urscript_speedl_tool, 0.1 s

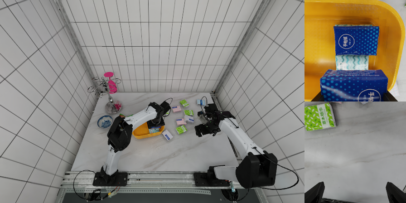R 334 748 367, 0 99 16, 97 -4 24, 93. L 16 795 442, -4 99 15, 97 1 25, 68. Camera 890, 0 76 65, 100 1 0

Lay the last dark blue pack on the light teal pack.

speedl(in_tool([0.000, 0.000, 0.000, 0.00, 0.00, 0.00]), a=5) # right
rq_move(0) # right
speedl(in_tool([-0.002, 0.002, 0.012, 0.01, -0.05, 0.00]), a=5) # left
rq_move(80) # left
